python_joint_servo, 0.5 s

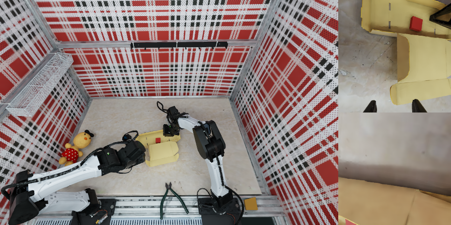R joints 26 125 89 -37 -20 22, 400 -45 16, 10 43 -90, 14 -90 -42, 0. L joints -58 70 53 -44 -18 -71, 201 84 141, 51 -22 -83, 20 -91 36, 39. Camera -120 -68 875, 64 0 -77, -1 -100 -1
right.servo_j([0.457, 2.184, 1.556, -0.641, -0.348, 0.390])
right.gripper.move(0.000)
left.servo_j([-1.011, 1.220, 0.921, -0.764, -0.321, -1.236])
left.gripper.move(0.039)

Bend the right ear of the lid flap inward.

right.servo_j([0.461, 2.202, 1.551, -0.670, -0.335, 0.390])
left.servo_j([-0.764, 1.215, 0.821, -0.706, 0.193, -0.976])
left.gripper.move(0.000)
